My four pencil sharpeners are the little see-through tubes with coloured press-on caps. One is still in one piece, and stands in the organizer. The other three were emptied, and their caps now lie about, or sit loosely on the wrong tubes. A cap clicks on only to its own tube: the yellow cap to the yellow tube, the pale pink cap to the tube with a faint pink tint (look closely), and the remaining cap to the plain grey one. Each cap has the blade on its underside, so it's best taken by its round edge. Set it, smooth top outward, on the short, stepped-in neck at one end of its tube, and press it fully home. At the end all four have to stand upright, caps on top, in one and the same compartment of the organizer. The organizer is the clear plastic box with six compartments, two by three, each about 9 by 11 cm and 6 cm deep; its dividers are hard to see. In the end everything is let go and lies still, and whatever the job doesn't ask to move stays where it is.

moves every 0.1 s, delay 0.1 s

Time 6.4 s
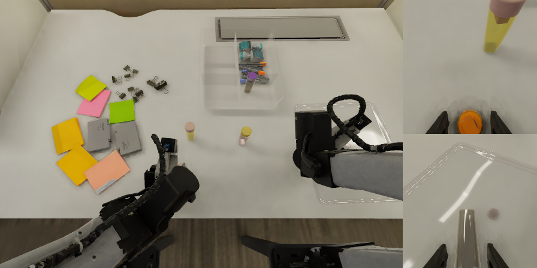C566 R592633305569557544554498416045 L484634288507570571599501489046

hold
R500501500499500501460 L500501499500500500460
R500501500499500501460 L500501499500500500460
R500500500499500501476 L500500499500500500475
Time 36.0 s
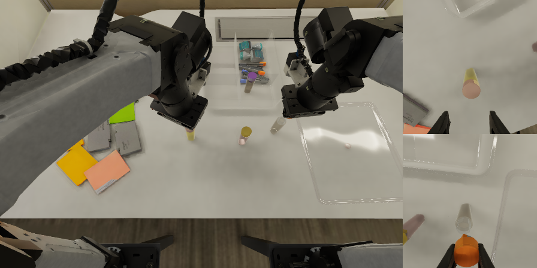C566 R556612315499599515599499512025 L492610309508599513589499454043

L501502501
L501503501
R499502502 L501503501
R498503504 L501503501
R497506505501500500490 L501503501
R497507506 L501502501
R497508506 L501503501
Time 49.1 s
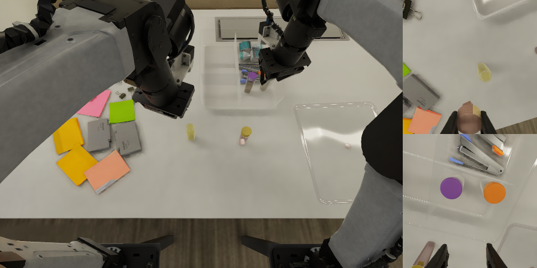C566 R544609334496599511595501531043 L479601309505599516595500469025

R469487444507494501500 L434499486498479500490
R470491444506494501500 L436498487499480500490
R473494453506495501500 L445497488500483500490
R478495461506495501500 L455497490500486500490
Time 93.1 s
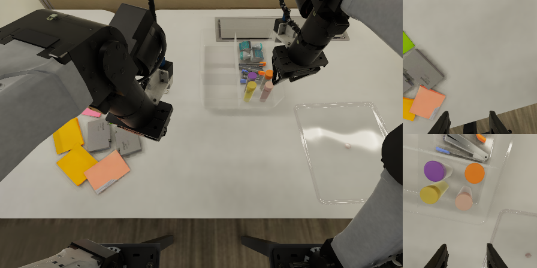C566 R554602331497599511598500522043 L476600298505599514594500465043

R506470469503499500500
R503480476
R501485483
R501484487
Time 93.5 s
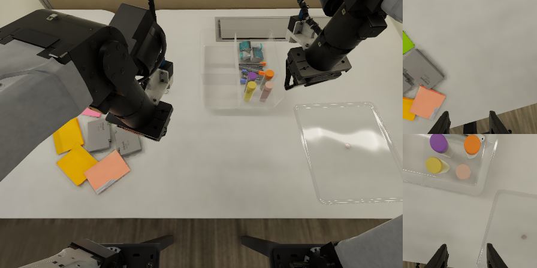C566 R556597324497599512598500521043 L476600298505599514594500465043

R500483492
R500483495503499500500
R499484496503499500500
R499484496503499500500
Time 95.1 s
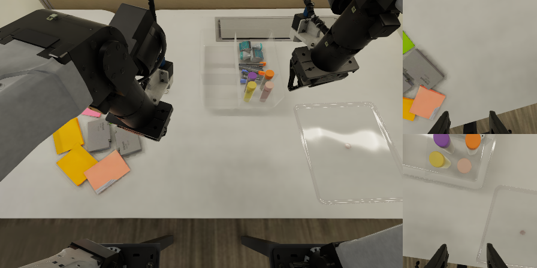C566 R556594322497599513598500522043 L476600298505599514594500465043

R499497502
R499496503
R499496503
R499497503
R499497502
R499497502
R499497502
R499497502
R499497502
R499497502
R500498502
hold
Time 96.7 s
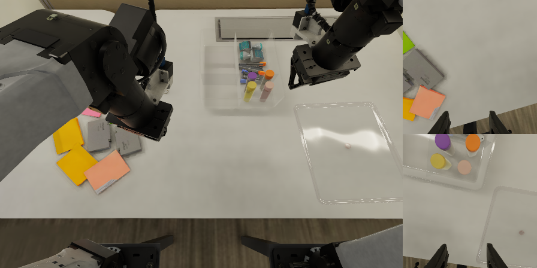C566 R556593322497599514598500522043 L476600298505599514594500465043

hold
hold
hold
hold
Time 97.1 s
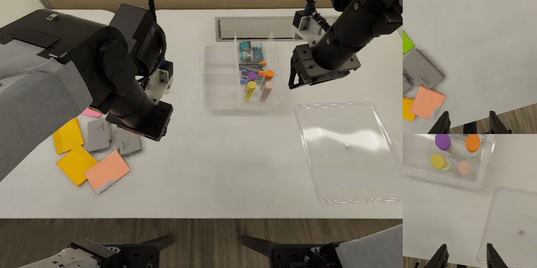C566 R556593323497599514598500522043 L476600298505599514594500465043

hold
hold
hold
hold
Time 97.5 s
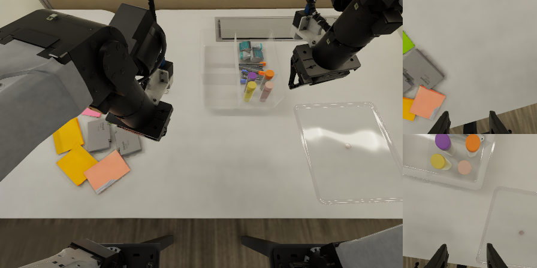C566 R556593323497599514598500522043 L476600298505599514594500465043

done
